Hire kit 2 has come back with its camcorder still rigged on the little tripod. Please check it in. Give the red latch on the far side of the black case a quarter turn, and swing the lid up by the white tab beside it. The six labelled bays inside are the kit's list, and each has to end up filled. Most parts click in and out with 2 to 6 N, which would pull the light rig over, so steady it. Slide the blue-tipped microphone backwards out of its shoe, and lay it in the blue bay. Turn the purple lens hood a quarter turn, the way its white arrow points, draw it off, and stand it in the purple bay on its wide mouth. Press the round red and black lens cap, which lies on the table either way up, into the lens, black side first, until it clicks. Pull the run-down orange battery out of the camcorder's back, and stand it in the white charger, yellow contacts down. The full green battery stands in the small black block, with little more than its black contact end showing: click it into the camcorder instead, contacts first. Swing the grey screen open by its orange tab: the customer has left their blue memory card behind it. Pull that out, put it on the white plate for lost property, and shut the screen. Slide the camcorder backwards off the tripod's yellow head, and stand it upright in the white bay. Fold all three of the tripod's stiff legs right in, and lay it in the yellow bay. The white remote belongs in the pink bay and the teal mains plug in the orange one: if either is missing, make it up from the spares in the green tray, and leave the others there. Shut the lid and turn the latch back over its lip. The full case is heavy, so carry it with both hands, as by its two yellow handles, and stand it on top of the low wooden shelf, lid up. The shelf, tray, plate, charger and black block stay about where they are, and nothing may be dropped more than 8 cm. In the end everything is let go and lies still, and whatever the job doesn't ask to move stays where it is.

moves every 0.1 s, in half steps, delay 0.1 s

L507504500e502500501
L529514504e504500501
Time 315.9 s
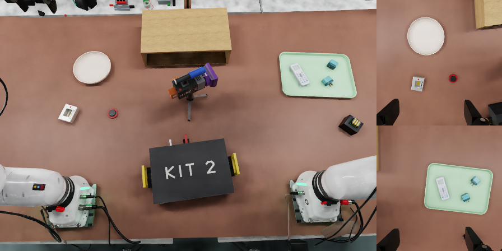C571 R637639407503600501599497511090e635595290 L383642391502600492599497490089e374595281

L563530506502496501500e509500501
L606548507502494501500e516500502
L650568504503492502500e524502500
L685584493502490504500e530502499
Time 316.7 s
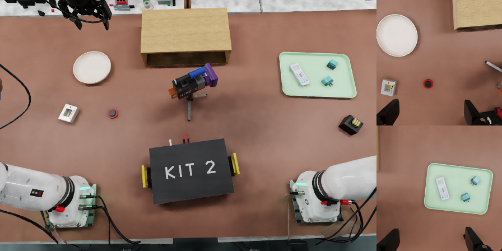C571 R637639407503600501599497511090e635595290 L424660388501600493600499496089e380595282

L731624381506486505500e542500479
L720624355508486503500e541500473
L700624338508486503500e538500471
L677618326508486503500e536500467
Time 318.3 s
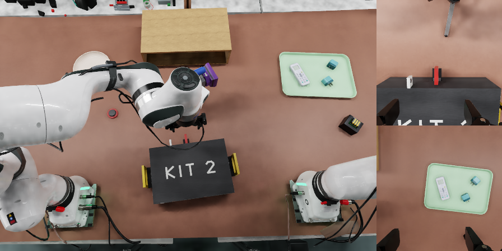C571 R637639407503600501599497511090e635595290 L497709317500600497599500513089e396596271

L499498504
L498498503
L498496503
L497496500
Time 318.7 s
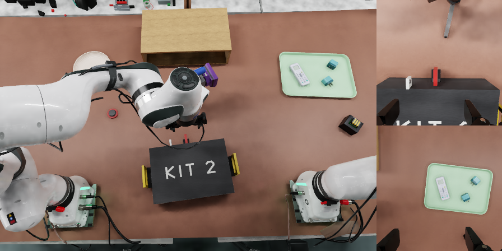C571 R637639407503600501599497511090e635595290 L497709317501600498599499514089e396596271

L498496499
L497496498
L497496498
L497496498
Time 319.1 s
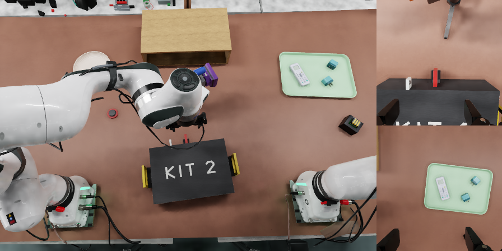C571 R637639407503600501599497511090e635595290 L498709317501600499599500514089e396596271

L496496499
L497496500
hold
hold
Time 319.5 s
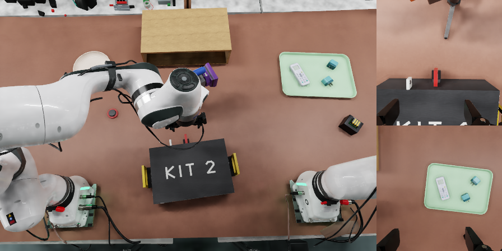C571 R637639407503600501599497511090e635595290 L497708317501600499599499514089e396596271

hold
hold
hold
R481514496497498508500 L500526500500500500460
R463530493491496516500 L500548500500500500460
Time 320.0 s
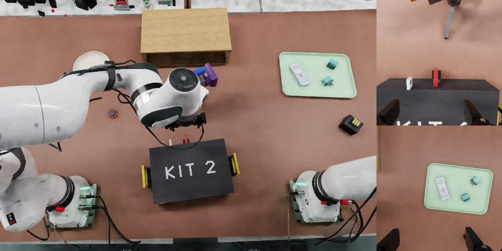C571 R637639407503600501599497511090e635595290 L497709317501600499599499514089e396596271

R444542489488494523500 L501570498500500500460
R436550486486492527500 L504586501499500502473
R434552485486492527500 L508594503499500502488
R434550482486490529500 L514596505
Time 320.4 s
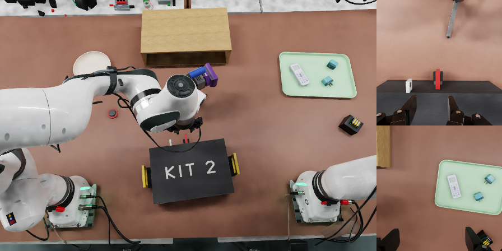C571 R630645406493600496599508513090e635595292 L495716316501600499599499514046e397596272

R434548482486490529500 L515596506
R434546482486490529500 L513594507
R435546480486492529500 L513594507
R435546480488492531500 L513592507
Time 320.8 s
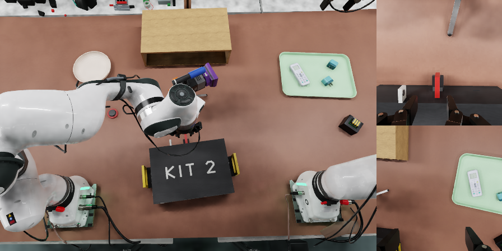C571 R620653404480597489596522515090e635596294 L496728316501600499599499514045e403599274

R435546480488492531500 L513590507
R436544483488492531500 L511586505
R436544486491492530500 L511576505
R435544488491492530500 L510566507
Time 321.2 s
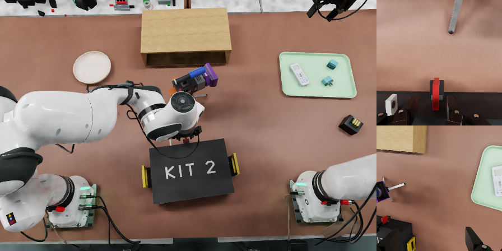C571 R611660402467593481592536516090e635597296 L496739316501600499599499514045e408602277

R435546488492492531500 L510546507
R434546489492494531500 L510530507
R434546489492494531500 L510520507
R434546489492494531500 L510514507
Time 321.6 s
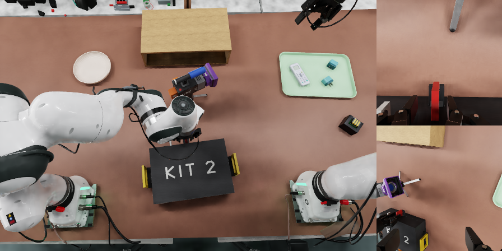C571 R600668399454585474584551517090e635598299 L496745316501600499599499514045e412604279

R434546492492494531500 L510512507
R434546492494496533500 L510510507
R434546492494496533500 L509508504502500501460
R434546492494496533500 L508504503500500500460
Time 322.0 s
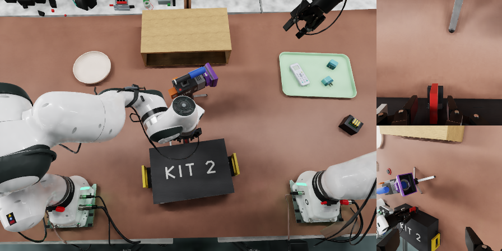C571 R592674398444577469577562517090e634600302 L497746317501600499599499514044e413605279

R434544492494496533500 L503502500500500500460
R434544492494496533500 L501498498500500500473
R434544492494498533500 L500498497500530500488
R434544492494498533500 L500496497500560500489
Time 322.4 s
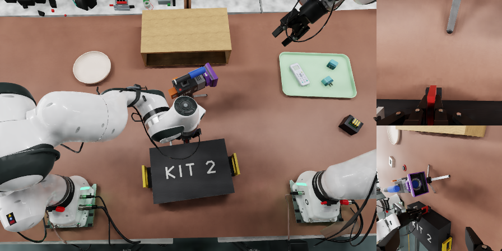C571 R583682396435566464566573515090e634602307 L497747317500600499599500513011e414605279

R434544492494498533500 L500496497500584500489
R433542494494498533500 L500496497498596499489
R435542495494498533500 L500496497498600499490
R435542495494498533500 L500496497497602500490
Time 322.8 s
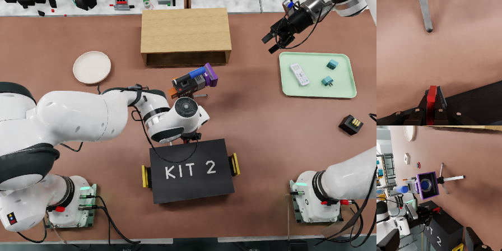C571 R573689394426554460554583513090e633605312 L497747317500600500597500474011e413605280

R435542495494500533500 L500496497497602500490
R435542495494500533500 L500496497497604500490
R436542493494500533500 L500496497497604500490
R436540493493500534500 L500496497497604500490
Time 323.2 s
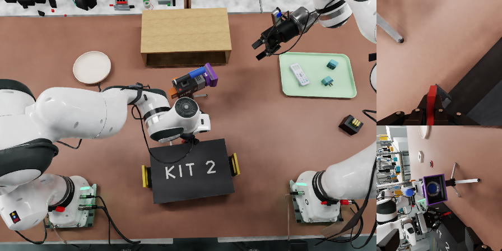C571 R564696392420542457542590510090e632610319 L497747317499600500571500429011e412605282

R436540493493500534500 L500496497497604500490
R436538493494500535500 L500496497497602500490
R437538494494500535500 L500496497497572500490
R436534496494500535500 L500496497497542500490
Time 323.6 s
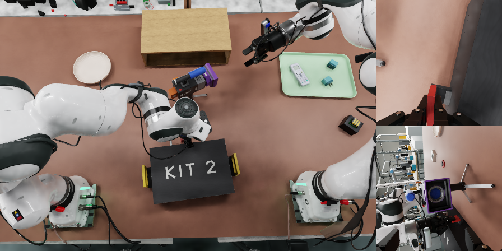C571 R554704390415528455528596506090e631616325 L497747317499600500527500404011e412606284

R454520502495500528500 L500496497498520499490
R459514505496500526500 L500496497498512499490
R463508508497500525500 L500496497498508499490
R463504510497500525500 L500496497498506499490
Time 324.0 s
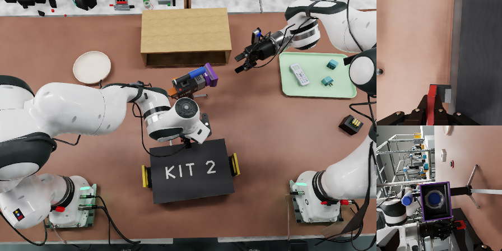C571 R547710388413517454517598504090e630623331 L497747317499600500516500401011e411606284

R471500509498500520500 L500496497
R476500510496500519500 L500496497
R477498511497500518500 L500496497
R477496511497500518500 L500496497
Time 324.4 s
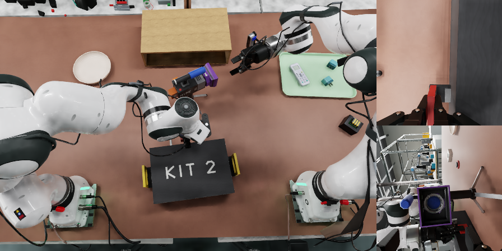C571 R543713387412511454511599502090e630627334 L497747317499600500514500401011e411606285

R479496509497500518500 L500496497
R480496510497500518500 L500496497
R480496510498500516500 L500496497
R480496510498502516500 L500496497
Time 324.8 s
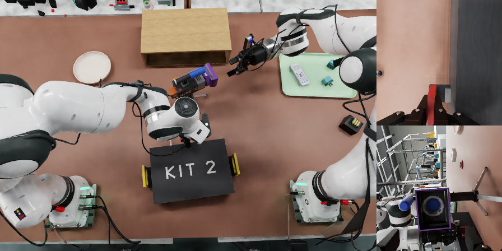C571 R540715387412506453507600501090e629630336 L497747317499600500514500401011e411606285

R485494511499502514500 L500496497
R490490510501500513500 L500496497500500500514
R495486511500500510500 L500496497500500500514
R496484512500500510500 L500496497500500500514
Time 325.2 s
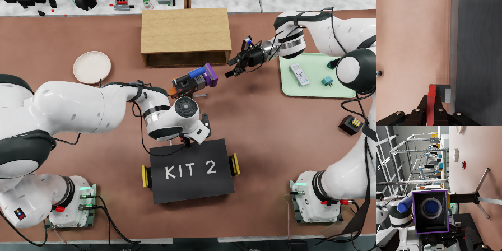C571 R539716387412504454504600500090e629632337 L497747317499600500514500401016e411606285

R495484511500500510500 L497498500500500500505
R496484509499502509500 L495498504
R496488509500502507500 L493500503
R498494506 L493500503
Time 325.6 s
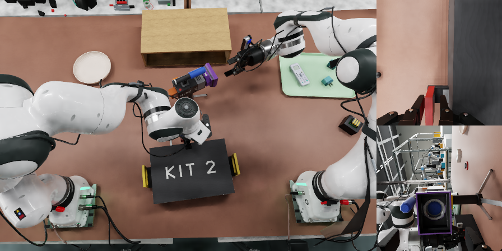C571 R538715388411502454502600500090e629633337 L498746316500600500513500401025e411606285

R499496504 L493502503
R499498502 L493502503
L493502503
L494502501
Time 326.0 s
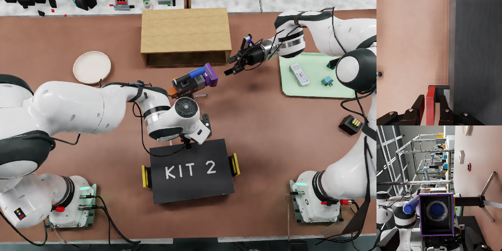C571 R538714388411500454500600500090e630634338 L498746317500600500513500401025e411606285

L494500498
L497500498
hold
hold
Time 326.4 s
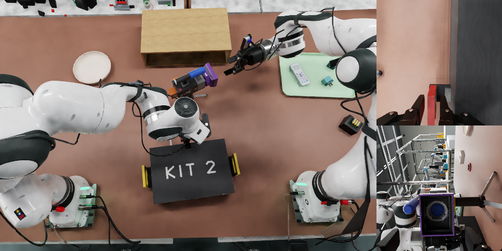C571 R538714388411500454500600500090e630634338 L497746317499600500514500401025e410605285

hold
L500470497
L500442497
L497422498499492502511
L494412495500486500511
L490434493500472500510
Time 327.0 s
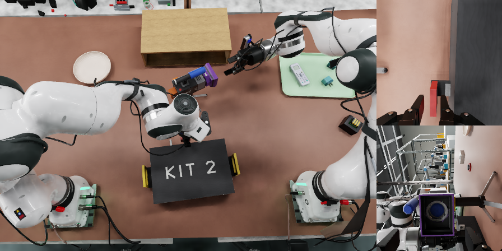C571 R538714388411500454500600500090e630634338 L497740317499600500515500401031e408603282

L487462491500458500500
L482490487499448502500
L481506486497444500500
L482510487497444500500
